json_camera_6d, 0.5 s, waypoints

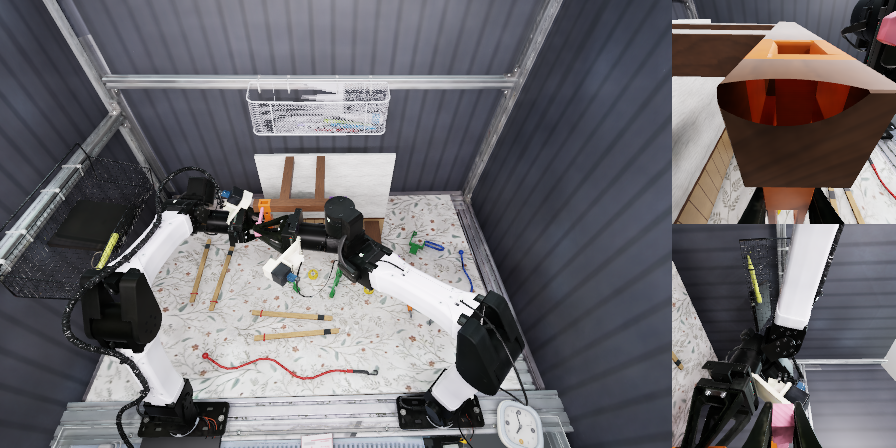R -161 15 659, -99 -11 10, 0 -67 -74, 13. L -168 6 789, 99 9 14, 2 77 -64, 25. Camera 891, 0 -64 -77
{"right": {"position": [-0.161, 0.015, 0.659], "rotation": [-0.143, 0.733, -0.665, -0.001, -0.672, -0.741], "gripper": 0.013}, "left": {"position": [-0.168, 0.006, 0.789], "rotation": [0.163, -0.637, -0.753, 0.017, 0.765, -0.644], "gripper": 0.025}}

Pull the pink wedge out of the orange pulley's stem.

{"right": {"position": [-0.161, 0.015, 0.659], "rotation": [-0.143, 0.733, -0.665, -0.001, -0.672, -0.741], "gripper": 0.000}, "left": {"position": [-0.167, 0.016, 0.802], "rotation": [0.160, -0.632, -0.758, 0.019, 0.770, -0.638], "gripper": 0.000}}
